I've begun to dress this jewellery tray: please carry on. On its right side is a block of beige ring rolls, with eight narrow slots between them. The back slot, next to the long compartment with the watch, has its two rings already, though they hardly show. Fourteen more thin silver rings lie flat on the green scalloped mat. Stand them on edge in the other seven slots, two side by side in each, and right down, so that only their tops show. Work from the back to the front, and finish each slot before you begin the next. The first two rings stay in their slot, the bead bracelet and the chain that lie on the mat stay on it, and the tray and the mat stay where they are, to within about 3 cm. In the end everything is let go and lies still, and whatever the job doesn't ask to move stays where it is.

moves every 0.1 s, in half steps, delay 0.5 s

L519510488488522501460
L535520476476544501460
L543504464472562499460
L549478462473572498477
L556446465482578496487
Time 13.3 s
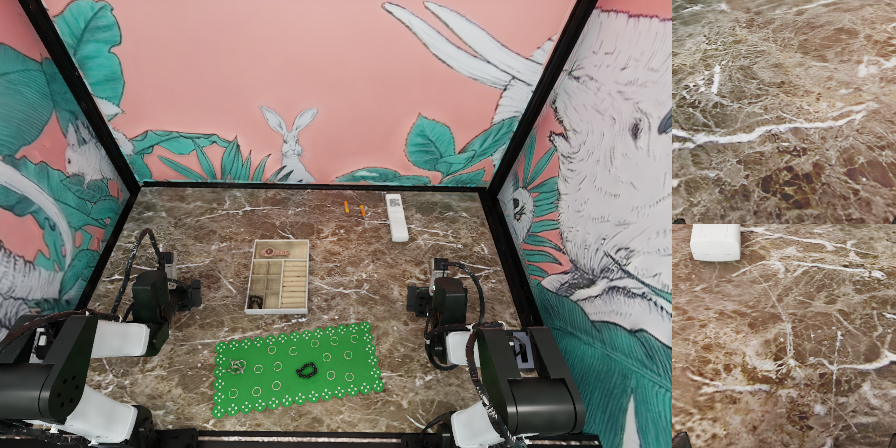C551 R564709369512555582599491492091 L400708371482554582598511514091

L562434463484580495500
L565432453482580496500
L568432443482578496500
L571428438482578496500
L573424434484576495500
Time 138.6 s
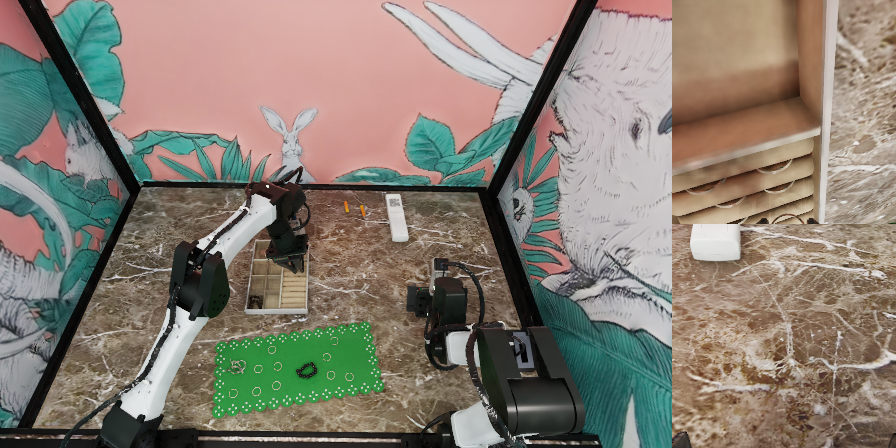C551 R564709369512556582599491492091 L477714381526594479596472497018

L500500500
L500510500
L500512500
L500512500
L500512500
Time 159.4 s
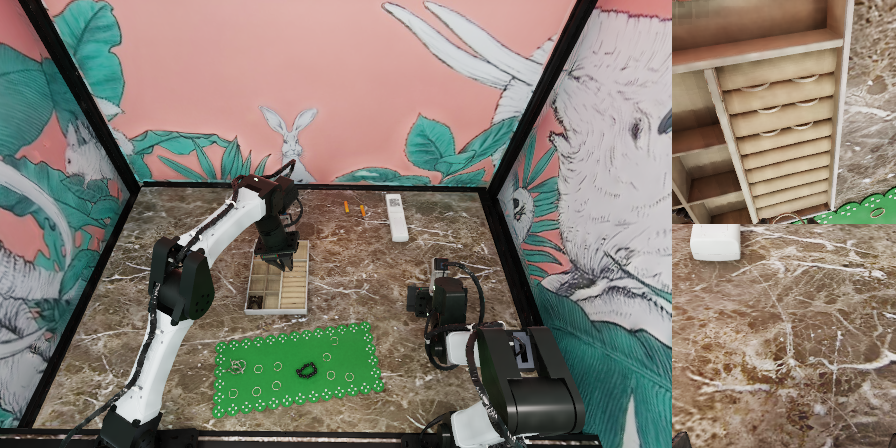C551 R564709369512556582599491492091 L471705377521596482597478497018

L506522491492502499500
L506512491493502498500
L506508491493502498500
L506504491495502496500
L507504492495502496500
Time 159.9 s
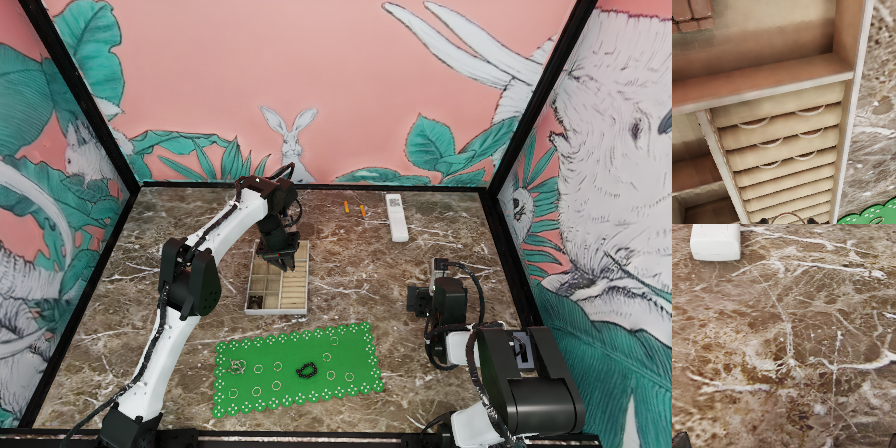C551 R564709369512556582599491492091 L471709378523595477597476498018

L507502492495502496500
L507502492495502496500
L507502492496502495500
L506502491496502495500
L504502492
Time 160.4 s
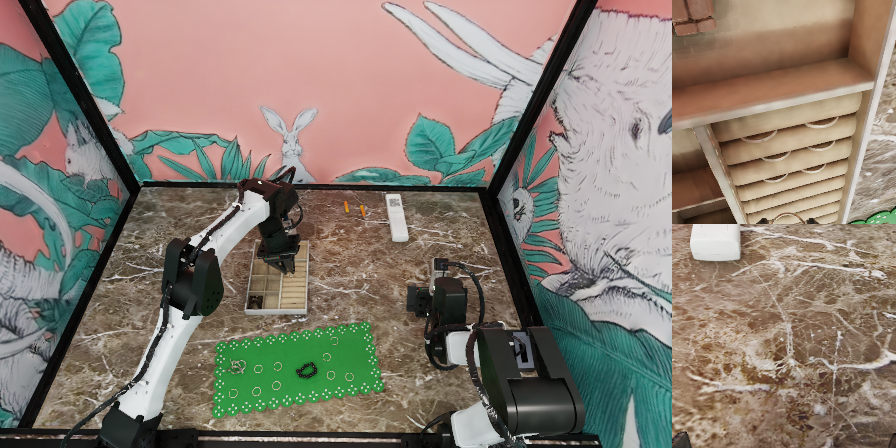C551 R564709369512556582599491492091 L471712378522594476597477498018

L504500495
L503498500
L502498499
hold
hold
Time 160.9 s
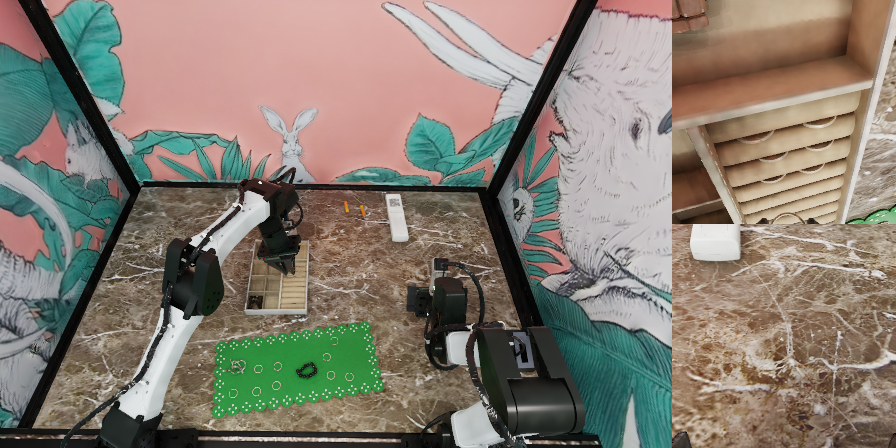C551 R564709369512556582599491492091 L472712377523594474597476498018

L501492504
L501490504
L501490504
L501490504
L501500502500500500500
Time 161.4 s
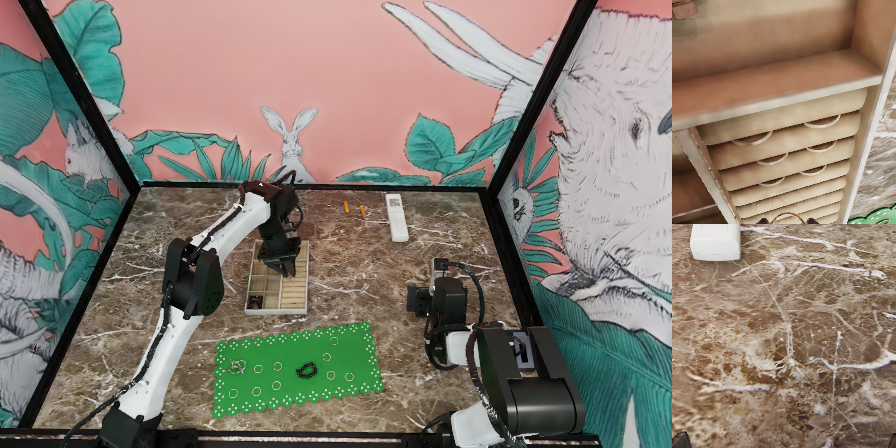C551 R564709369512556582599491492091 L472713376524593472597475498018

L501508502498500501500
L500514500
L498518497495500504500
L496522495495500504500
L496520495495500504500
L496520495495500504500
L496522495495500504500
L498520494495500504500
